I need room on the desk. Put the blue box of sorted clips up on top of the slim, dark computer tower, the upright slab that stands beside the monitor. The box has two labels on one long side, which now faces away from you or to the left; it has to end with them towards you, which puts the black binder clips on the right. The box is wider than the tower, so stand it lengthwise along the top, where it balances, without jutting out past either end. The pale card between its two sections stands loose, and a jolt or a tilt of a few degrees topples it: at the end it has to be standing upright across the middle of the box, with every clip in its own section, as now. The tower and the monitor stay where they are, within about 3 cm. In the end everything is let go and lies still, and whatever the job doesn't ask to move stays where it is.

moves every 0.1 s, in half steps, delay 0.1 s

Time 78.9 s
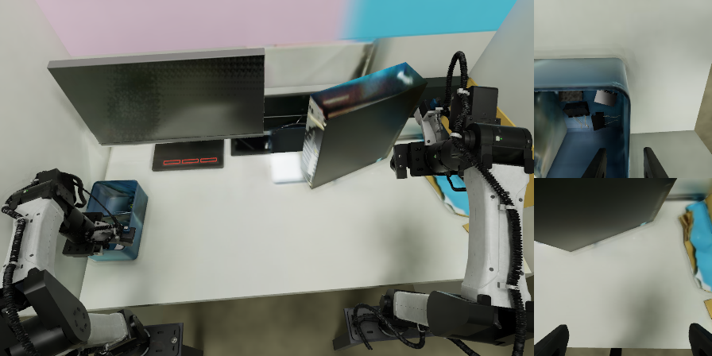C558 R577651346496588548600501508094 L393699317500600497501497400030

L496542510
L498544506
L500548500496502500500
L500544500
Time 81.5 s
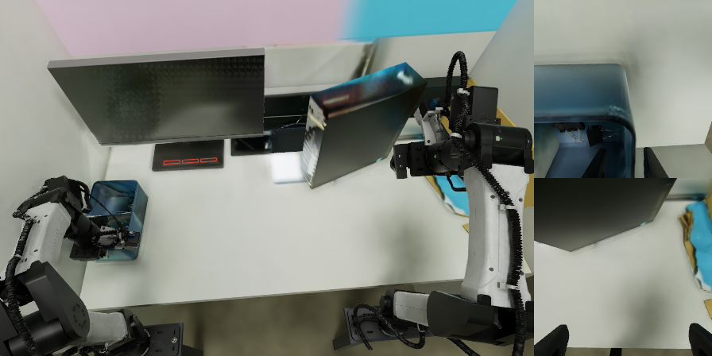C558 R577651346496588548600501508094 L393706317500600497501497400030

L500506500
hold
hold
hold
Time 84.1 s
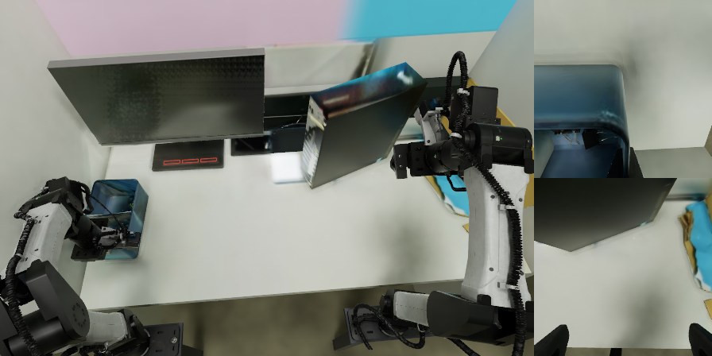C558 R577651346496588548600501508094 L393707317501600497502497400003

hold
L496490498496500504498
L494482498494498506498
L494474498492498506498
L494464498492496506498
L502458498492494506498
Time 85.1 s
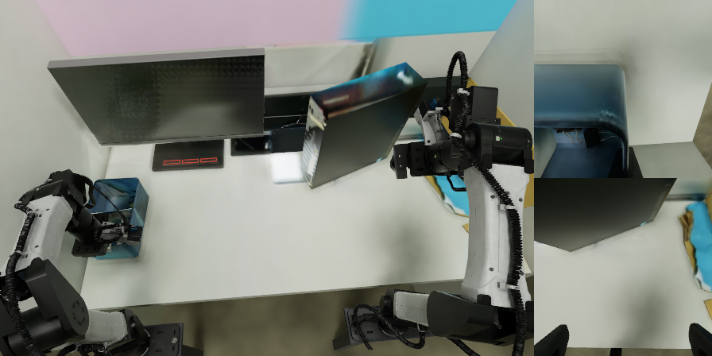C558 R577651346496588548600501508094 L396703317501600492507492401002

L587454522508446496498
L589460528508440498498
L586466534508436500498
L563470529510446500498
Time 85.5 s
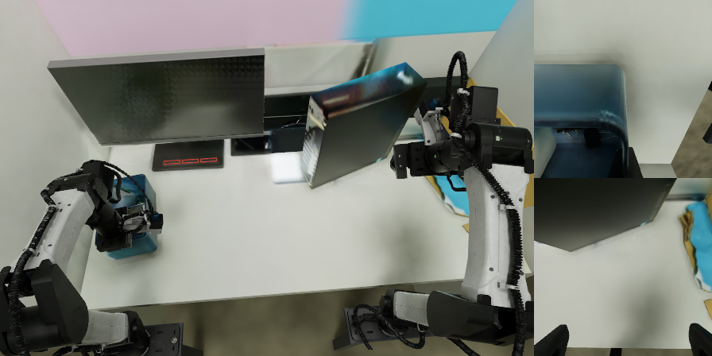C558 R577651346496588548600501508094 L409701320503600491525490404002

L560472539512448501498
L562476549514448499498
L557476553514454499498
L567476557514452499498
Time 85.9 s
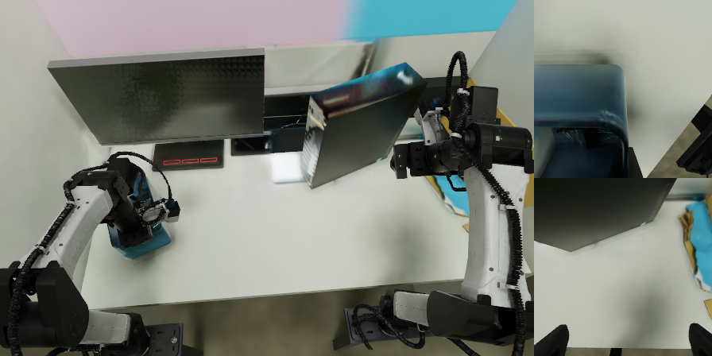C558 R577651346496588548600501508094 L420700322504600492545491411002

L571476558512446499498
L560476551514456499498
L563476553512452497498
L567476555512448497498
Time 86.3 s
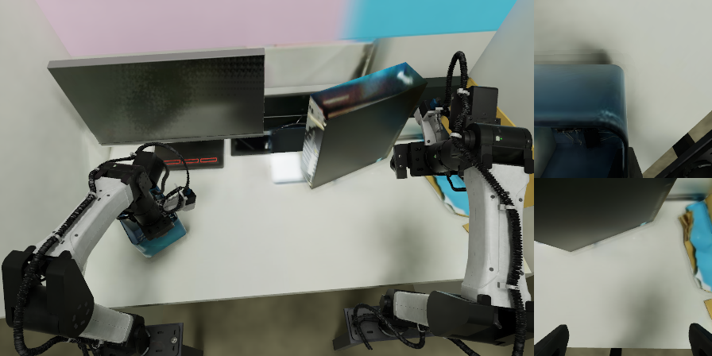C558 R577651346496588548600501508094 L430700327505600492561491422002

L556476551512458499498
L564478551510456496498
L565476555510450498498
L575476564508444498498
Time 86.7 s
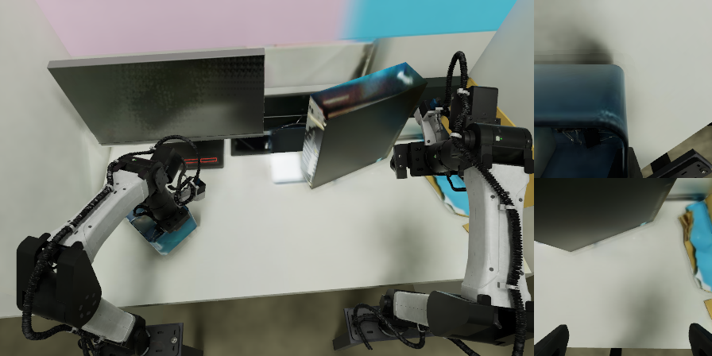C558 R577651346496588548600501508094 L439700331506600493575491435002

L581476562508442498498
L572476550502438500498
L562476539498436504498
L558478541498436504498
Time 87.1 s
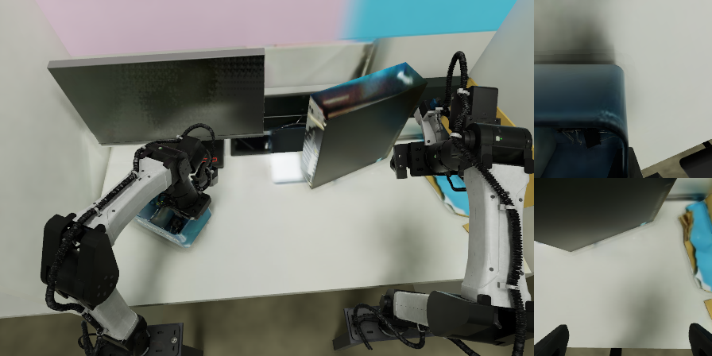C558 R577651346496588548600501508094 L451700339508600495589491456002

L554478541498438506498
L546480546500438506498
L538480550502438508498
L518480551504438508498
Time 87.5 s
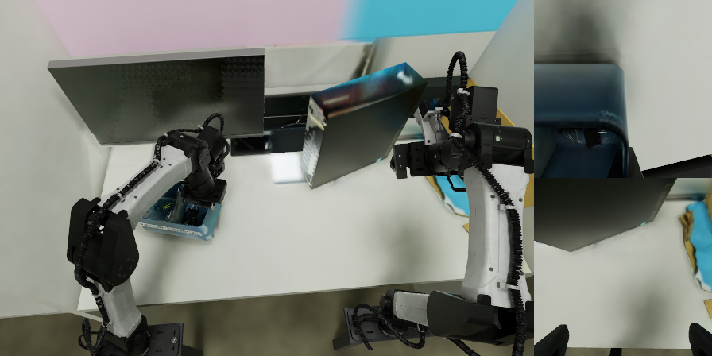C558 R577651346496588548600501508094 L460700346508600495598491482002

L501480552506438510498
L487484551506440510498
L477488553507444512498
L479492557512452509498
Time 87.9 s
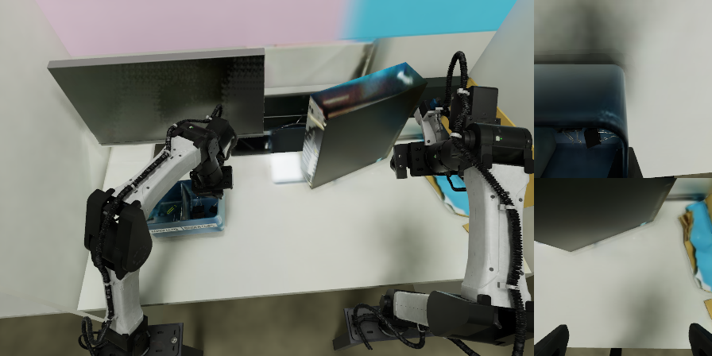C558 R577651346496588548600501508094 L464700353508600497599492509002

L481496563516460507498
L480506545514472507498
L482516531510482508498
L485516521508490510498
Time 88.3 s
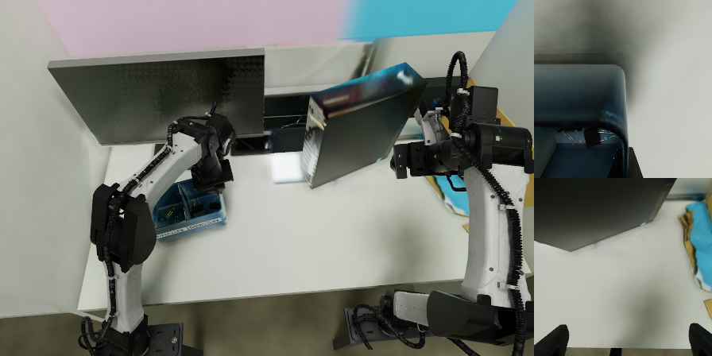C558 R577651346496588548600501508094 L463702358507600500596493525002

L487522511505494512498
L490526509503496512498
L496530508503498512498
L498532508502498510498
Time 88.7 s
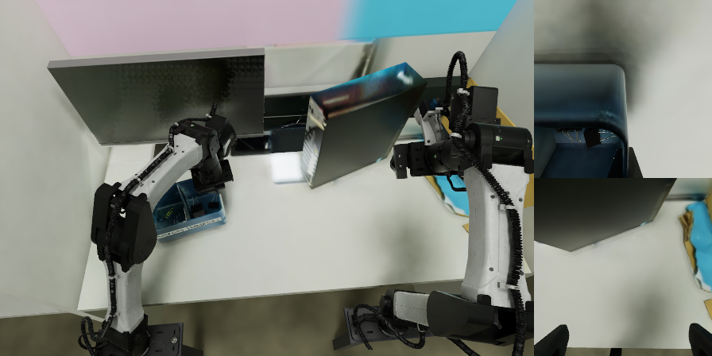C558 R577651346496588548600501508094 L462705359505600501596495528002

L500534508502498508498
L500530506
L500528508
R498500504502508498500 L504516504498498498514
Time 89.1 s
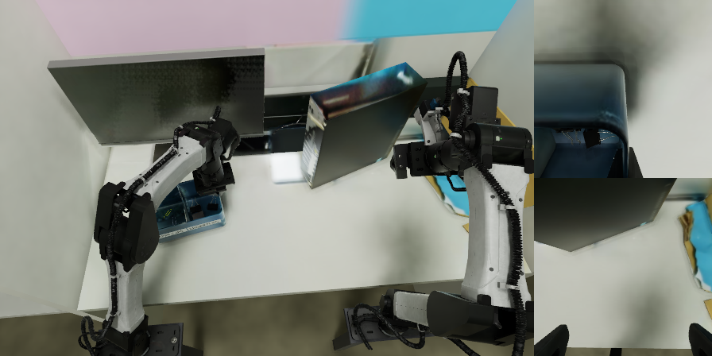C558 R577651346496588548600501508094 L462707358501600501596499527002

R496500508506512496500 L506506502498500496500
R467502510508514498500 L504506502498500496507
R441500509512514499500 L502502504
R442492507514514501500 L500502504
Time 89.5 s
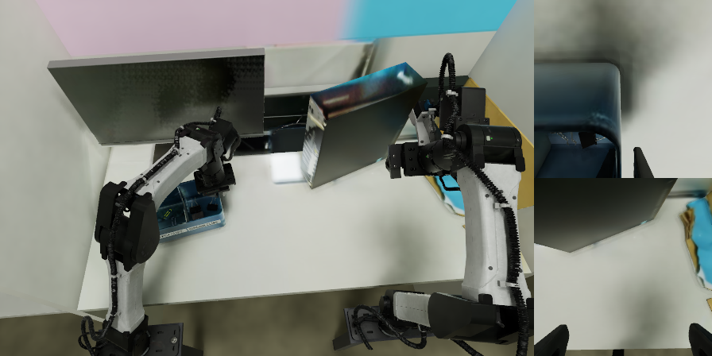C558 R573653347497588547600500506094 L463707358503600500596497527013

R442488503518514501500 L498502506500500500520
R442488503520514501500 L498502506500500500520
R428494502522512503500 L496502506502500500511
R452490506520512503500 L496502506
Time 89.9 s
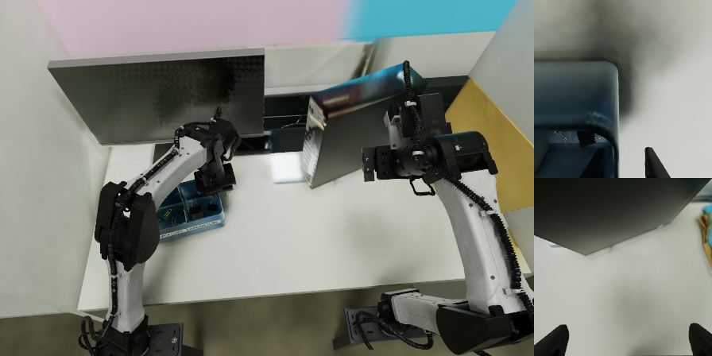C558 R561654347497587550600499507094 L463707358503600499596497527032

R456490506520514503493 L492490500498500502500
R450490506522512503493 L490476494496500504500
R428494500524506505500 L487464487494500506500
R448492503522508505500 L488462491496500504500
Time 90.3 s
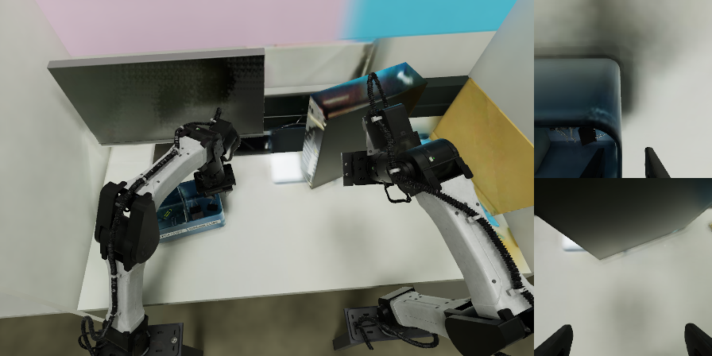C558 R549656346497584554600499508088 L463707357503600498596498527032

R452490506522510505492 L486442495498500504508
R446492507524510505492 L484424495500502502508
R428500504524506505495 L482404499502502502505
R444500507520508505500 L480420495
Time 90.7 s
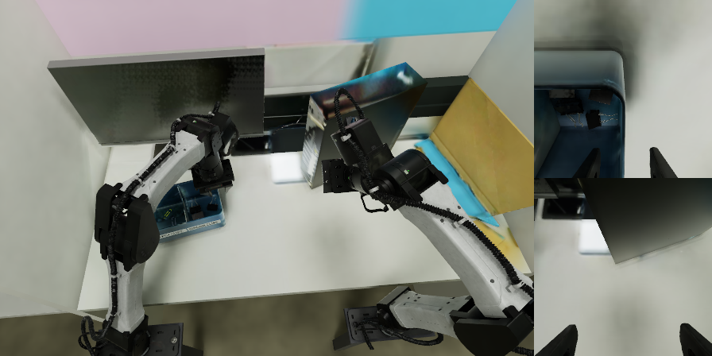C558 R538657345494580560599499510080 L462699357503600498596498527039

R445502511520508505491 L465432480504504504500
R439506511520508505491 L450444465506504506500
R422516506520504503495 L436436459512506509500
R437512509518504503500 L444428467516504507500
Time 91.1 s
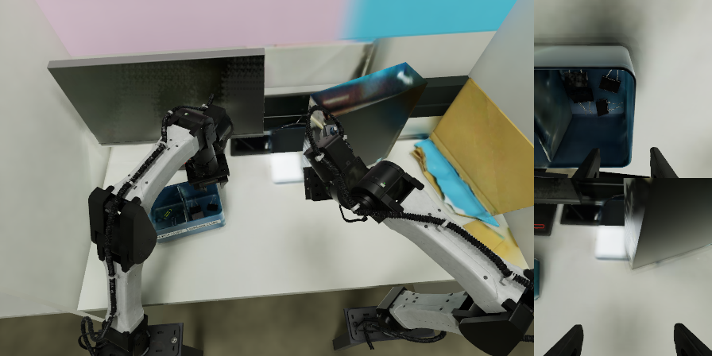C558 R527659343492576565599500513071 L459693355502600497596499527040

R439510511520506505490 L438428463516506507500
R435508511524506505490 L430442455512506509500
R420510504524502505494 L419454442507506512500
R438508507520504505500 L432458457509504512500
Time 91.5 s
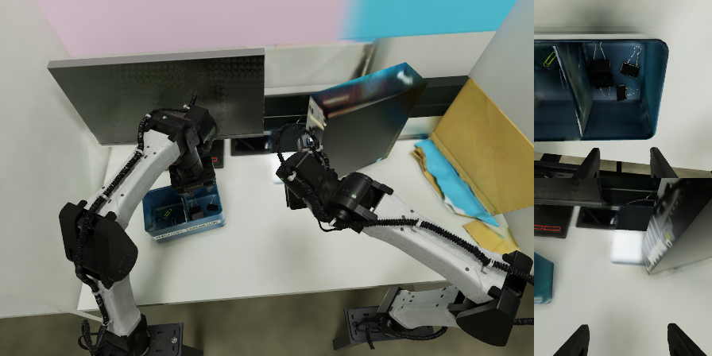C558 R516662342489571569599500516061 L452687348502600500596498526040

R441508509520506507490 L432460455509506510500
R437508509524506507490 L428466450509506510500
R422514504524502507494 L419470440508506510500
R440514505520502505500 L434468459509506510500
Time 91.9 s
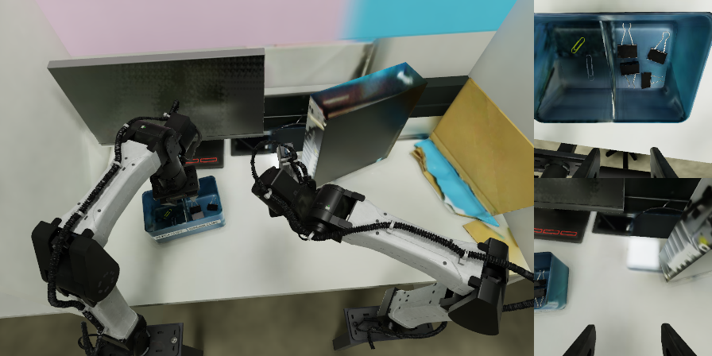C558 R505665341486566574598500519051 L443684340500600499597500526040

R439512509520504505491 L438468461512508509500
R435510511522504507491 L434476457512508509500
R420516506524502507495 L421480446512508509500
R440512507520502507500 L438476465514508509500
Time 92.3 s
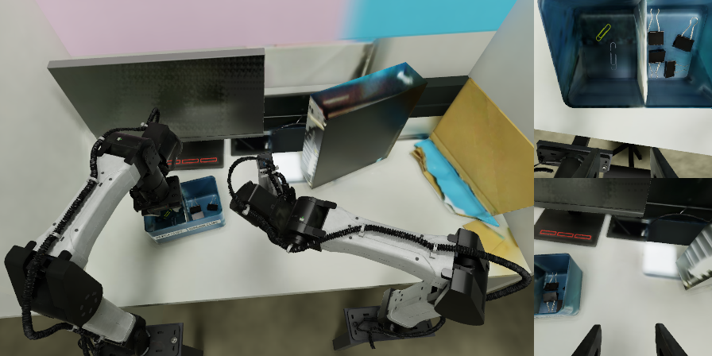C558 R494669341483561578598499522042 L434683333499600500597501526040

R439504511520502507493 L442476465514508507500
R435496515522500507493 L442482455510510506500
R417500514524498507500 L431488439508508506500
R427494510522496505500 L442482451510508504500
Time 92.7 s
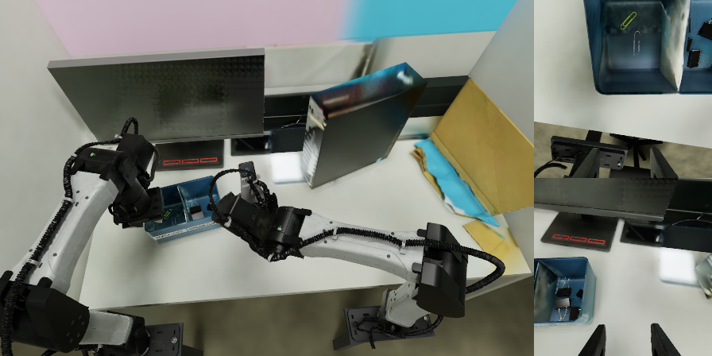C558 R484674341481556581597499524036 L425682325499600501597501525040

R427492516520498507500 L448482449512512503500
R425494522520498509500 L449486447512514499500
R415506526520498509500 L443490437512514497500
R435506519516500505500 L462486454512512499500
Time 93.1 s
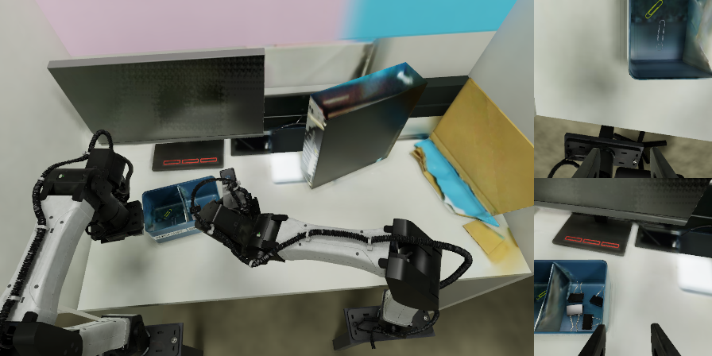C558 R474678342478552583596499527036 L416681317499600505597499525040

R447508523510498504500 L466488458512514501500
R454502530508498506500 L466492460510512502500
R456504534506498508500 L458496456510508502500
R458512532502498506500 L464492460512508505500
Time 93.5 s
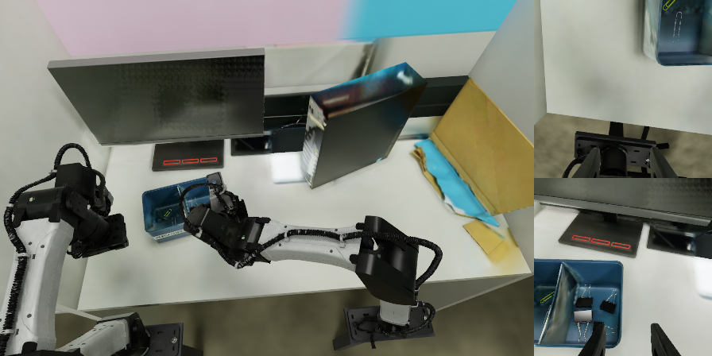C558 R466683344476550583596498529036 L409681311500600509597497525040

R466514530 L474490467510510504500
R473504527 L485492477508512504500
R483498521 L485490485506508504500
R489496517502500502500 L485490489506504506500
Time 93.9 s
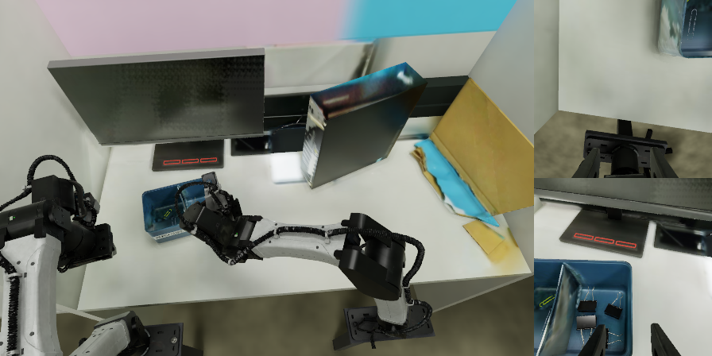C558 R463688347476551583596498529036 L404680307499599513597498524040

R495498518 L483488489508500506500
R497502516502504500500 L482488491510498508500
R499504516 L480486493510498508500
R501506516502504498500 L478488493509498510500
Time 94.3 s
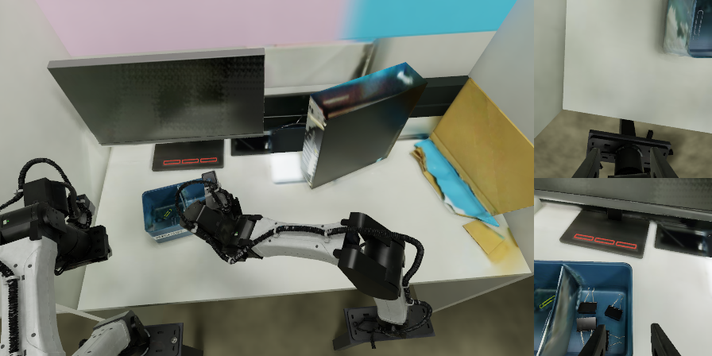C558 R463688347475551583596498529036 L402680306498599514597498526040

R501506516 L482488497510498508500
R501506516 L486490497508502508500
R501506514 L490490500508502508500
R501504514 L492490500508502508500
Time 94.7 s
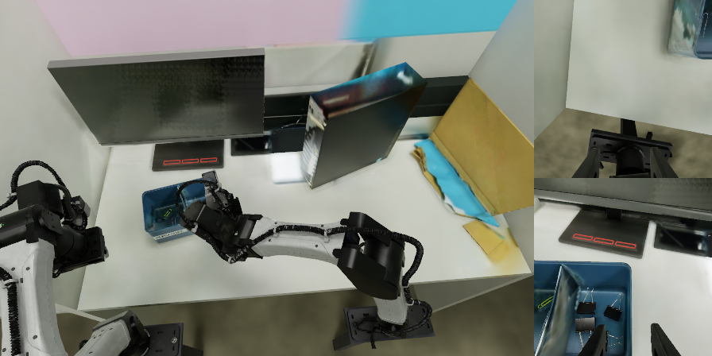C558 R463688348476551583596498529036 L401680305497599514596499528040

R501504514 L492490500508502508500
R499504512 L492490500508502508500
R499504512 L492490498508502508500
R499506512 L494490498506502508500
R499504512 L494490498506502508500
R499504512 L492490500506502508500
R499504512 L492490500508502508500
R499504512 L492490500508502508500
R499504512 L492490500508502508500
R499502512 L492490500506502508500
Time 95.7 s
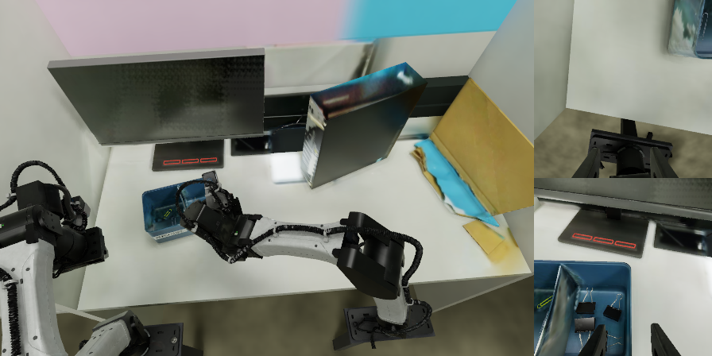C558 R463689348476551583596498529036 L401680305497599514596499528040

R500496510 L492490500506502508500
R498490508 L492490500506502508500
R498486506 L492490500508502508500
R498488504 L492490500508502508500
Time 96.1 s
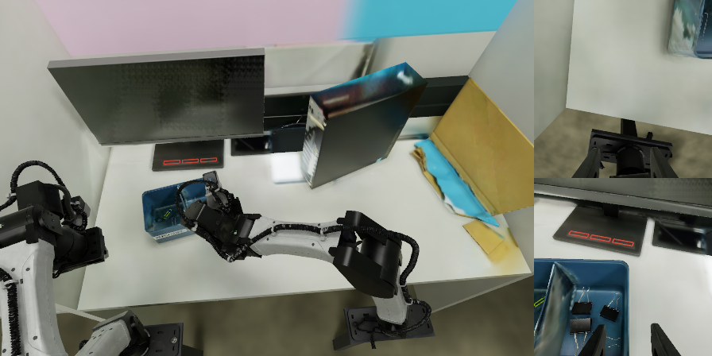C558 R464690349477552583596497528036 L401680305497599514596499528040

R498488504 L492492500506502508500
R498488504 L492494500504502506500
R498488504 L492494500504502506500
R498488504 L492494500504502506500
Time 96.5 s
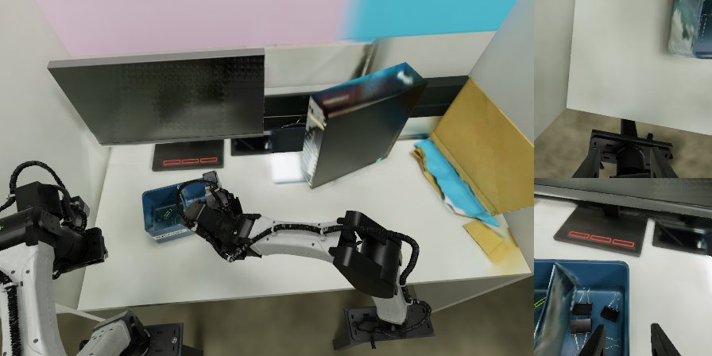C558 R464690349477551583596497528036 L401679305497599515596499528040

R487492515504500504500 L492494500504502506500
R475492527502496506500 L492494500504502506500
R474506541502496506500 L492494500504502506500
R476520545502496506500 L492494500504502506500
R480534539500496504495 L492494500504502506500
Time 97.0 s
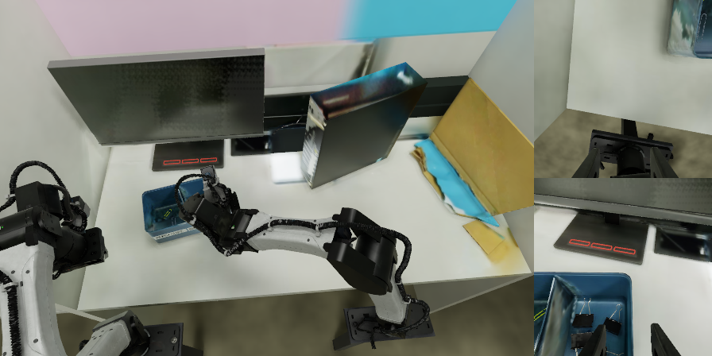C558 R462690354477549584596498527036 L401679305497599515596499527040

R476542531500496504495 L492494500504500506500
R477524517500494504500 L494496502504500506500
R484522507498494504500 L496498502
R490518502498494504500 L496498504
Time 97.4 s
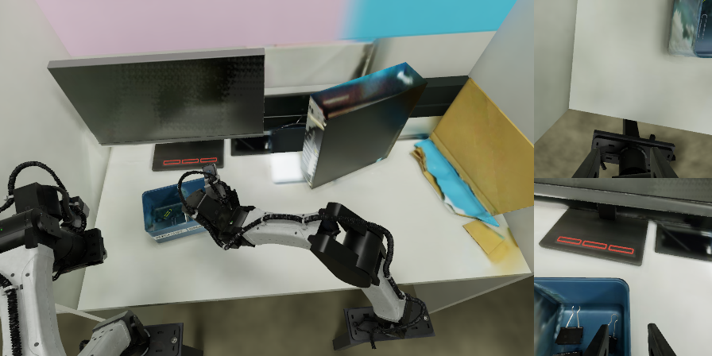C558 R461697359478550584596497527031 L400679305496599516596500527040

R494522502498496502500 L498500504
R498534500 L498500504
R502540496494496496500 L498500504
R504538494494496494500 L498500504
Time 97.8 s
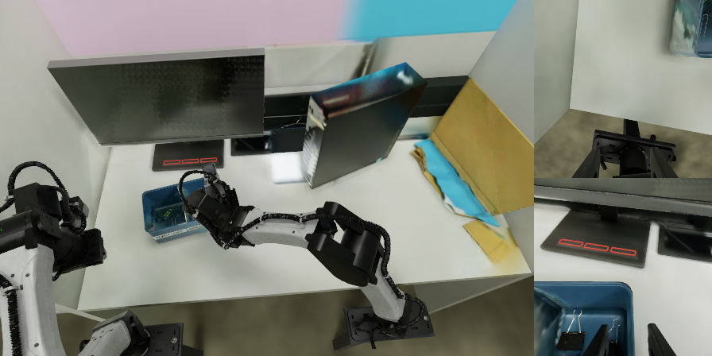C558 R460698360477549584596498527031 L400679305495599516596500527040

R506522492496498496500 L498500504
R506508490498500498500 L498500504
R506508492 L498500504
R506508492 L498498504
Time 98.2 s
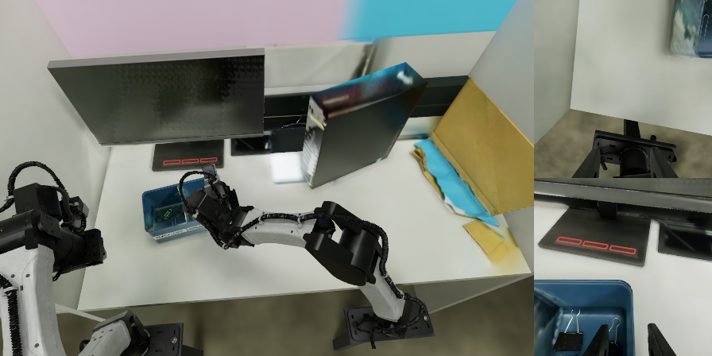C558 R460699360478549584596498527031 L400679305495598517596501527040

R506508492
R506508490
R506508490
R506508492
R506508492
R506508492
R506508492
R506508492
R506508492
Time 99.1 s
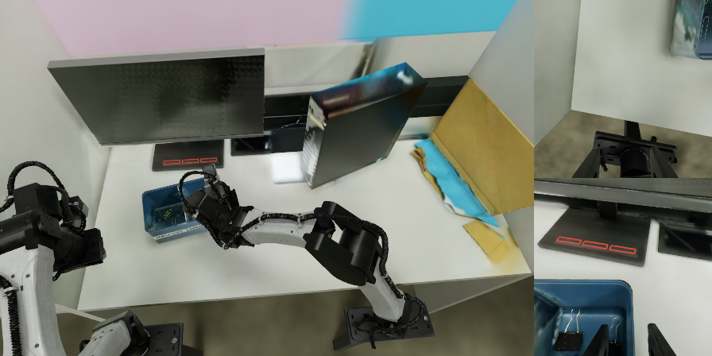C558 R460699360478549584596498527031 L400679305494598517596501527040

R504504492
R500498494
R500496496
R500496496
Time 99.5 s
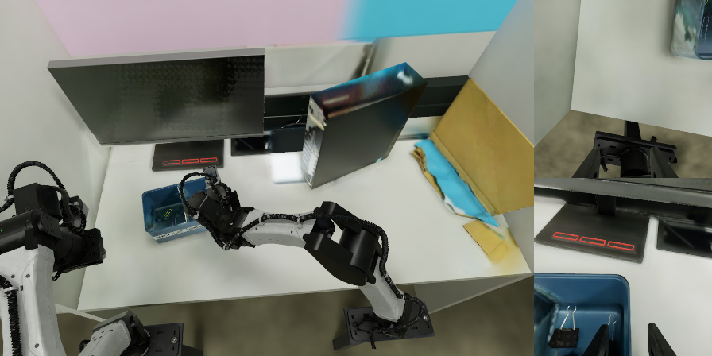C558 R461701360478550584596497527031 L400679305494598517596501527040

R500496498
R500496496
R500496496
R500496496
R500496496
R500496498
R500496498
R502496498500502500495
R500496498500500500495
R500496498500500500495
R500496498500502500495
R500496498500500500495
